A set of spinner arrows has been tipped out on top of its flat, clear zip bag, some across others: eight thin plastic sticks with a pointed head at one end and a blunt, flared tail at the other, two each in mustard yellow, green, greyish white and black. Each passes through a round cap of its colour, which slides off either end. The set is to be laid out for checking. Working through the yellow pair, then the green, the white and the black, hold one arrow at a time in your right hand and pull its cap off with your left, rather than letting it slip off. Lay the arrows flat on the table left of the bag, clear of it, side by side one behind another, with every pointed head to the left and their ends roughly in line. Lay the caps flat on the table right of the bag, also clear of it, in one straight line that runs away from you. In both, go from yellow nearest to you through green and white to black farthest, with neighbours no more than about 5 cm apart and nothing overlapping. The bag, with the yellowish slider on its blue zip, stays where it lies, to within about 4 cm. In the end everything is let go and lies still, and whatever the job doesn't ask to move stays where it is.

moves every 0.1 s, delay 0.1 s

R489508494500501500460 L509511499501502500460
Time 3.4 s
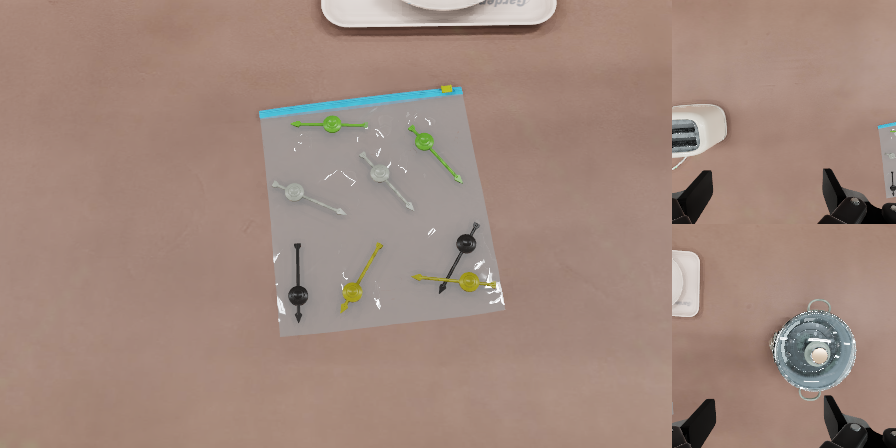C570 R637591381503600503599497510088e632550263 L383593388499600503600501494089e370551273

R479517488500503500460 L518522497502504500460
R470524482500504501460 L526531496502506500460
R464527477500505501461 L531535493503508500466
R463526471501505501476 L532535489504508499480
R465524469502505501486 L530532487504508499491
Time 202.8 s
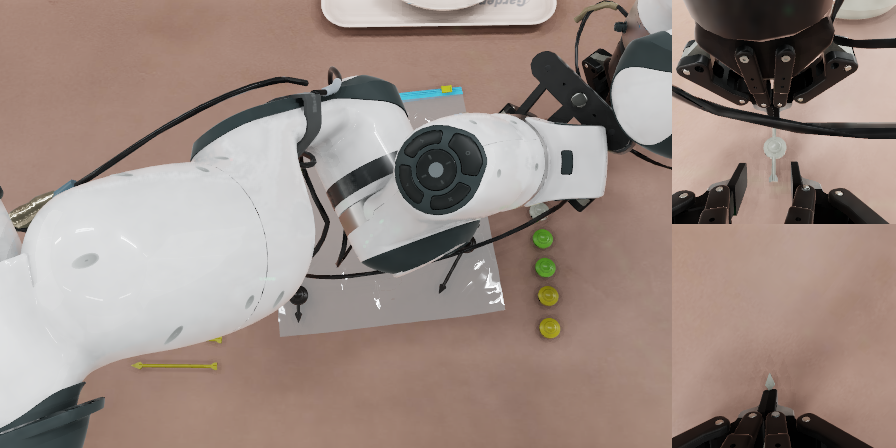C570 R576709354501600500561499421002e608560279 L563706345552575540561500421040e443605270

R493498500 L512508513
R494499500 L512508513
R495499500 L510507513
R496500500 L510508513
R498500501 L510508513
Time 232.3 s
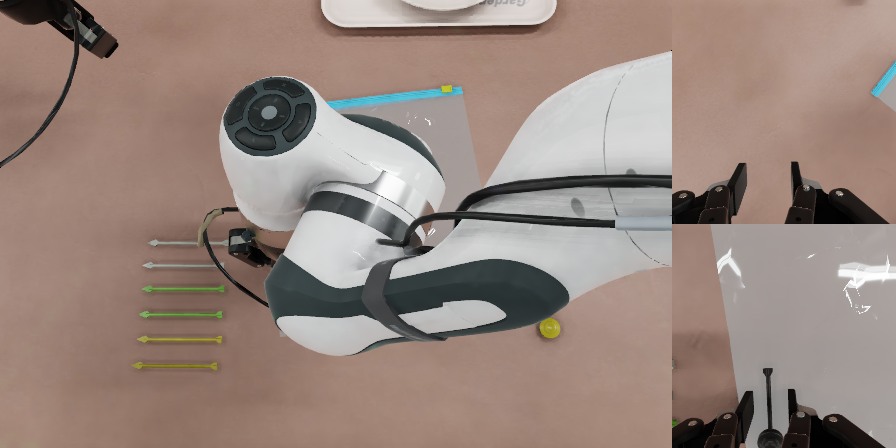C570 R483716314500600499600500503032e573582275 L427690373518597519574500433040e382554277

hold
R503501500
R503501500
R503500500
R503500500
R503500500
R503500500
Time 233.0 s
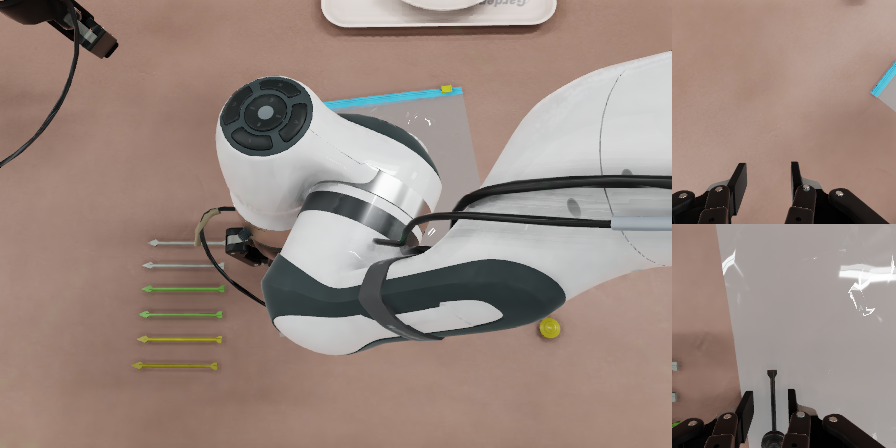C570 R483716314500600500600500503032e573582275 L427690373518597519574500433040e382554277

R503500500
R503500500
R503500500500500499467
R503500499500500499467
R502500499500500500468
R502501499500501500484
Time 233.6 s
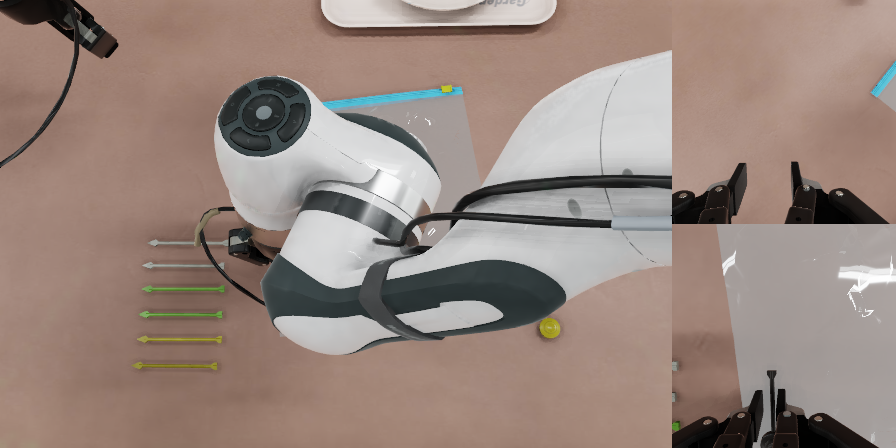C570 R483716314500600500600500504002e573582275 L427690373518597519574500433040e382554277

R502501499
R502501499
R502501499
R502501499
R502501499
R502501499
R502501499
R502486499
R502472499
R507466502500503500498 L514501497501501499500
R513462505500505500498 L527502493502501499500
R523464511500508500498 L539503490504501498500
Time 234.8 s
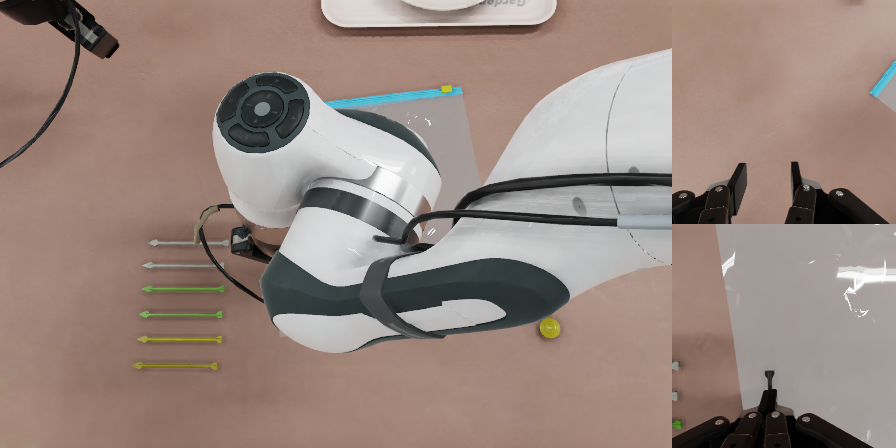C570 R484713315501600501600499502002e574580275 L429690372518597518573500432040e382554277

R532470514499510501498 L546504489505501497500
R539477516499511501498 L549505488505500496500
R542481517499512501498 L548506487504499496500
R541483516499513502498 L546506487504498496500
R539484516499514503498 L546505488504498496500
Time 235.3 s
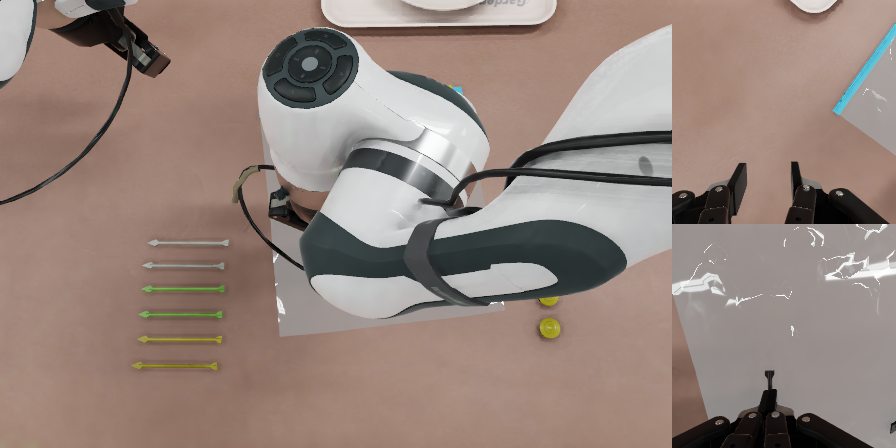C570 R497709323503600501599497490002e580574275 L445691367522595522570500428040e387555278

R538484515499514504498 L547504489504498495500
R537484516499514504498 L547504490504499495500
R537484516499513504498 L547504490504499495500
R537484516499513503498 L547504490504498495500
R537484516499513503498 L548504490504498495500
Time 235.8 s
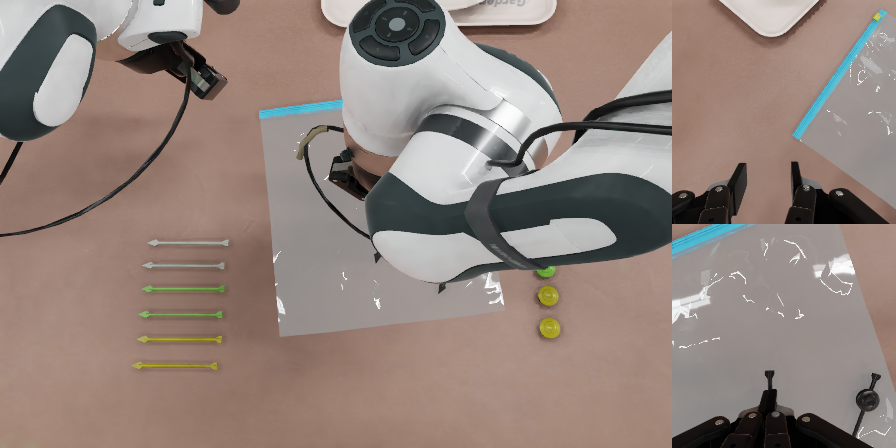C570 R513709331503600501597497475002e586570276 L461693362527593525568500427040e393557278

R536484517499514504498 L548504490505498496500
R535484517499514504498 L548504490505499496500
R535484518500514504498 L546504491505499496500
R535484518500514504498 L545504492505499496500
R535484517500514504498 L544504493505499496500
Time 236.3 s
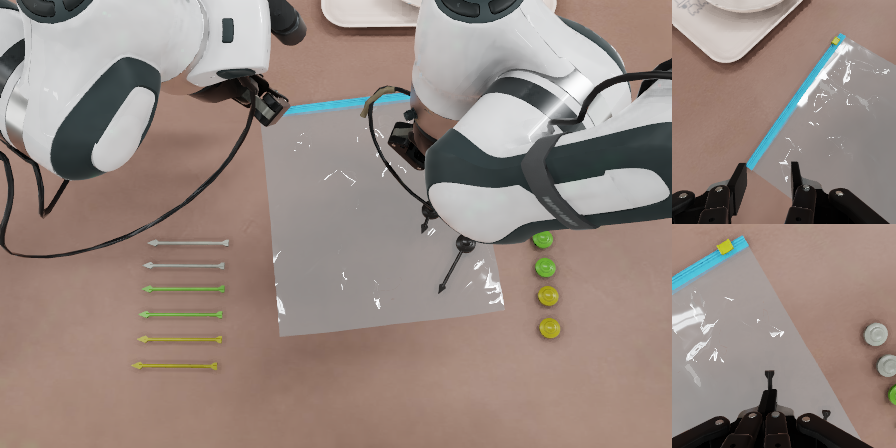C570 R528709339504600500592497460002e592567277 L479694356531591528567500425040e401560278

R532484516500513504498 L546504494505499495500
R530484516500512504498 L548503493505499495500
R522484512500510504498 L540503495504498496500
R520484511500510504498 L540503495504498496500
R519484511500510504498 L542502495505498496500
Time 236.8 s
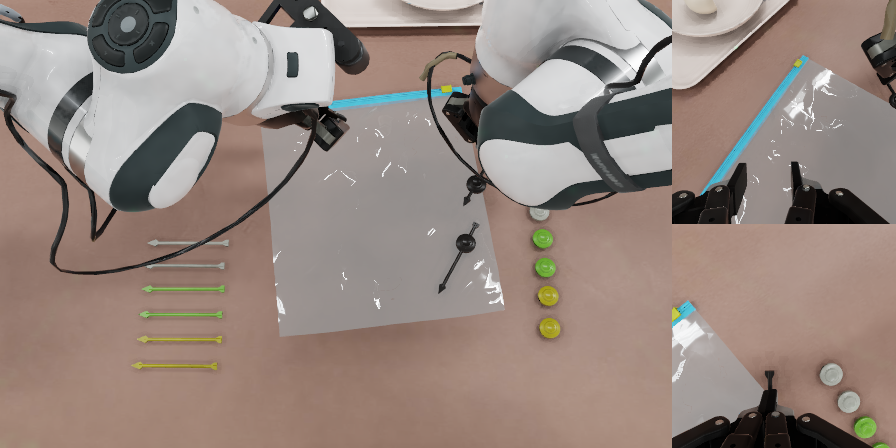C570 R542709345504600500586497448002e596565278 L495696352536588530565500424040e409565277

R518485511501509504498 L543501495505499495500
R520485512501509504498 L546502493505499495500
R521485513501510504498 L548503493505499495500
R520485512500510504498 L545503494505499495500
R520484513500510504498 L547502494505499495500
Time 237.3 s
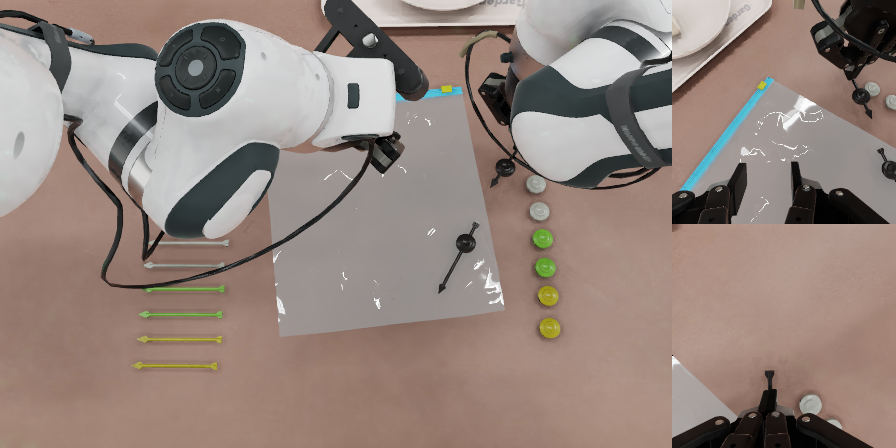C570 R552709350504600500580497440002e599564279 L511698347540586532563500423040e418570275

R520484513501510504498 L548502494505499495500
R519485513501509504498 L546501495505498495500
R520486513501510504498 L548502496505498494500
R521487514501510504498 L549503497506499494500
R519487513501510504498 L547504499505499494500
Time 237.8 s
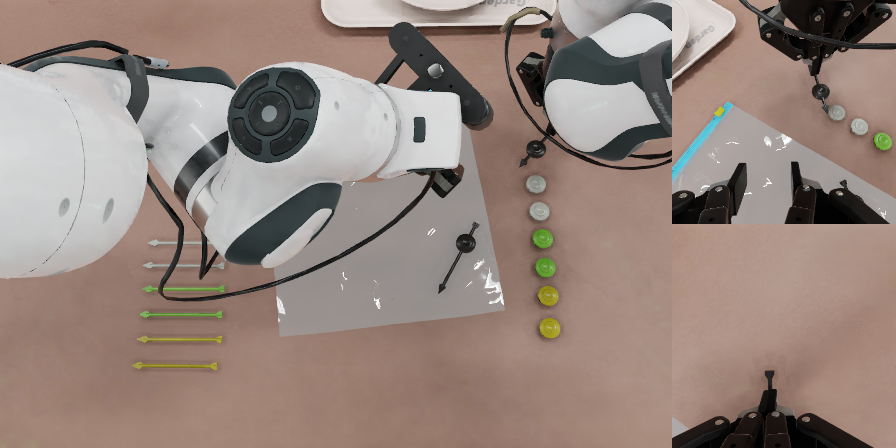C570 R562709355504600499573497432002e602563280 L527700342544583534561500421040e427578271

R519489513501510504498 L547508505505498494500
R518492513501510505498 L547510510505498493500
R516493513501509505498 L545511514505498493500
R515495513501508504498 L546512518505498494500
R514496514501507504498 L548512520505498494500
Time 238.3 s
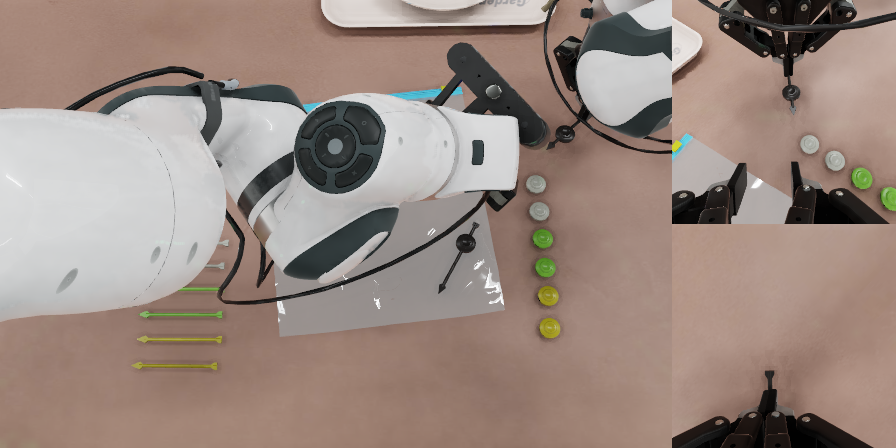C570 R571710360503600499565497424002e604563282 L542704342548580536560501420040e435588271

R511497513501507504498 L546510521504498494500
R505496511501505503498 L546507524503498495500
R500496508501503503498 L542505526502498497500
R495496506501501503498 L537501527501497498500
R493496505501501503498 L532499526501497498500
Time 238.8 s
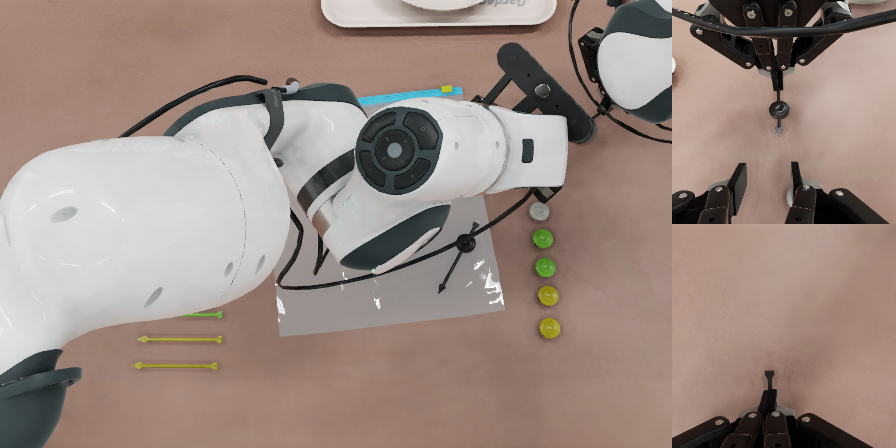C570 R576710361503600499561497421002e606563283 L556709348551577538559501419040e441602273

R493496505501501503498 L527498523501497498500
R493495505501501503498 L524498519501498497500
R493496505501500503498 L518498514501498498500
R494496504 L516498512501498498500
R495496503 L514498511500498498500
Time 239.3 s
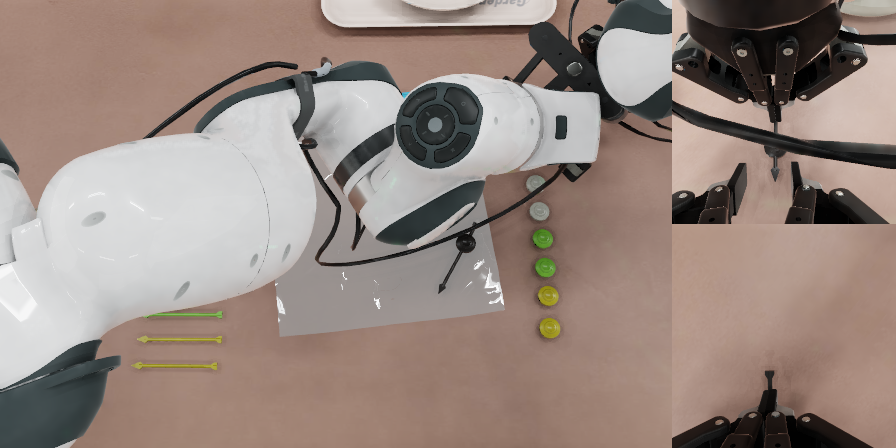C570 R575710362501600500560499420002e606563283 L563709354551576539559501419040e443610276

R497497502 L513497510500497498500
R498498501 L512497510500497498500
L512497510500497498500
L512497510
L510497508
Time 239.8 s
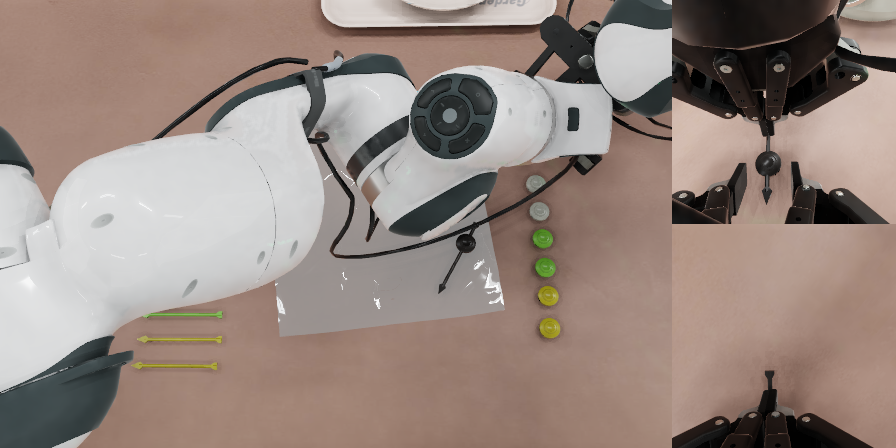C570 R574709363500600500561500421002e606563283 L566710356552576538559500420040e443614277

L508497507
L506497505
L504496504
L503496504
L503495504
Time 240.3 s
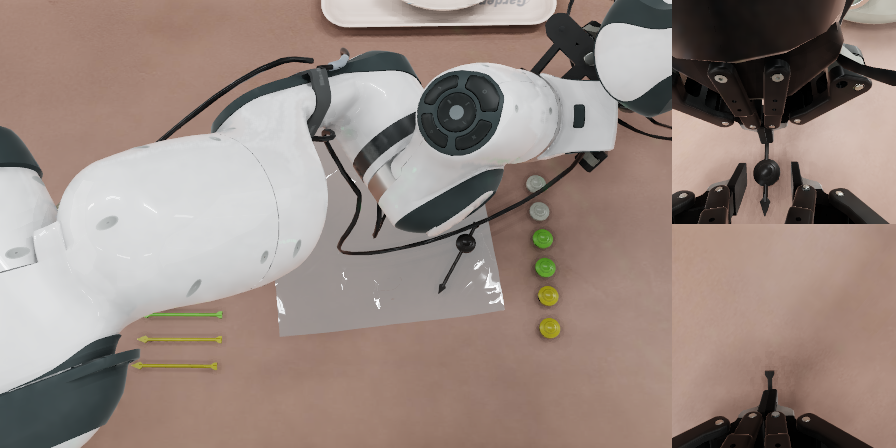C570 R574709363500600500561500421002e606563283 L567710356552576539560500420040e444616278

L502496504
L502497502
hold
hold
L500501498
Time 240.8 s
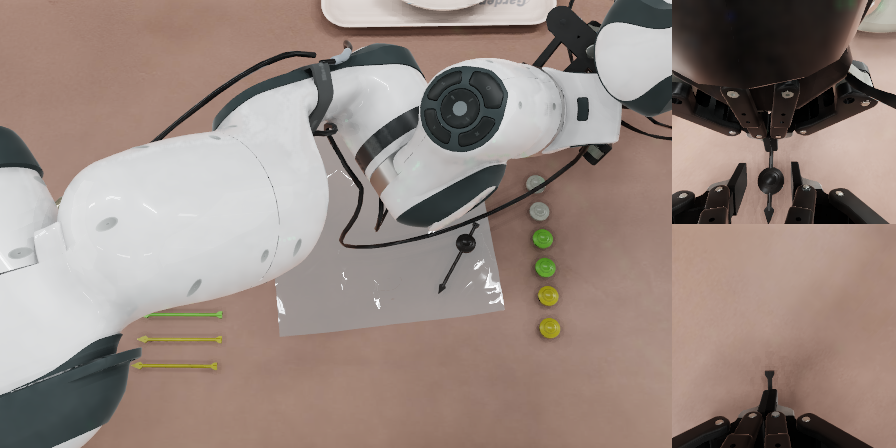C570 R574709363500600500561500421002e606563283 L568709358552576540561500421040e444617278

hold
hold
hold
hold
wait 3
L499500500500500500460
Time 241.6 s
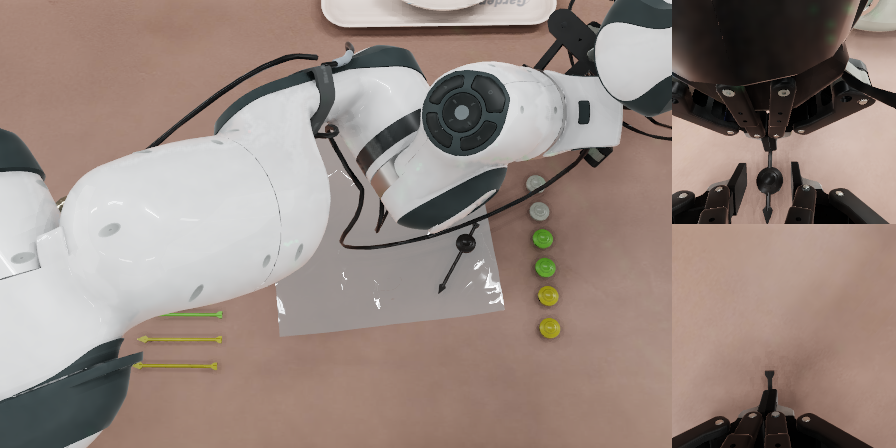C570 R574709363500600500561500421002e606563283 L568709357552576540561500421040e444617278

L499500500500500500460
L499500500500500500460
L499500500500500500475
L499500500500500500481
L499500500500500500481
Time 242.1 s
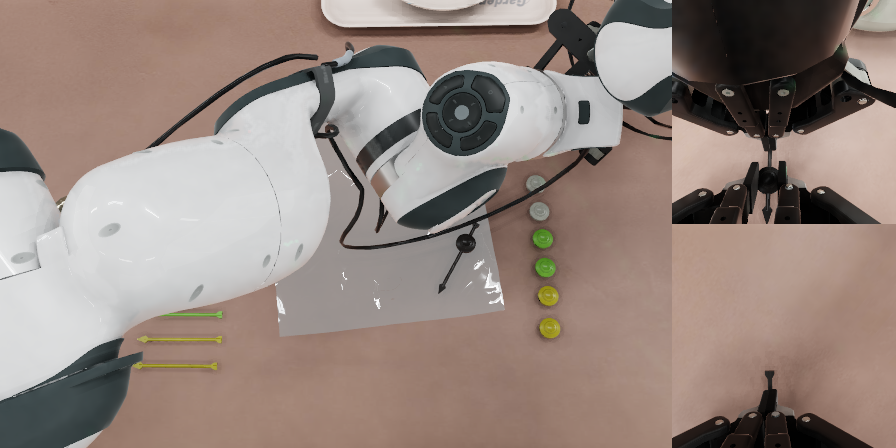C570 R574709363500600500561500421002e606563283 L568709357552576540561500421020e444617277

L499500500500500500481
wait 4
L496498497
L493496494
L488494489
L483493485
L478493481
L475493478
L473494477
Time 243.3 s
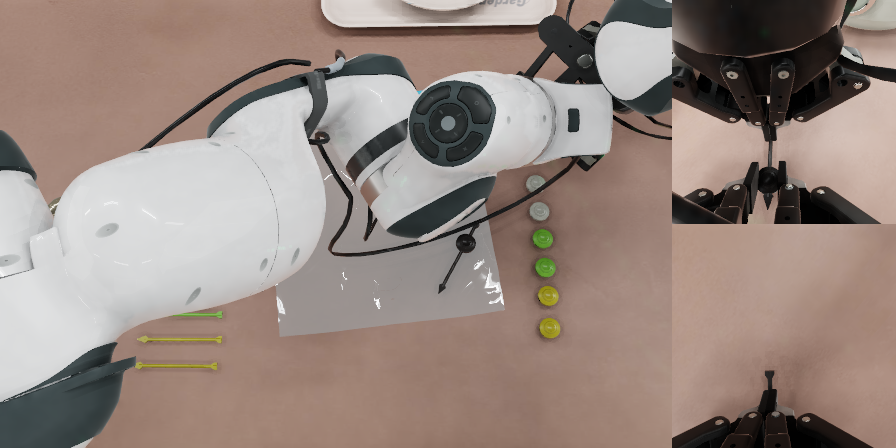C570 R574709363500600500561500421002e606563283 L564708355553575541561500421020e444612275

L473494477
L476497480499495501490
L479500483499490501490
L483504488499484501490
L488508490499480501490
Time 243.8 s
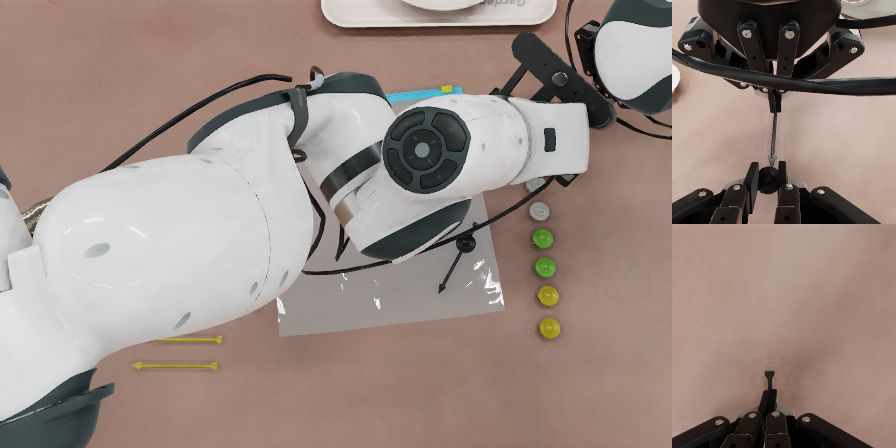C570 R574709363500600500561500421002e606563283 L557708351549575544567500426020e444607269

L493512492499484501490
L498514494500488500490
L500516497500493500490
L500517501500496500490
L501516502
